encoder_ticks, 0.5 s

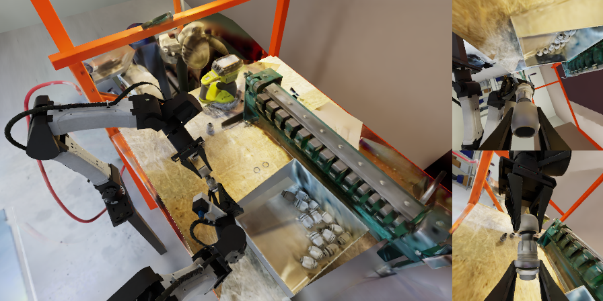R joints 12 83 24 59 -61 -35, 282 -19 205, 29 96 -1, 79 -23 56, 30. L joints -13 77 65 -44 50 -110, 276 34 236, 18 -82 -54, 95 0 30, 32. Camera 137 -301 875, 30 47 -83, 85 -52 1
2186,2997,2318,2716,1349,1651,30,1902,2925,2783,1545,2615,799,32

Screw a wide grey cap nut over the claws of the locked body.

2186,2997,2318,2716,1349,1651,0,1891,2927,2774,1563,2606,786,0
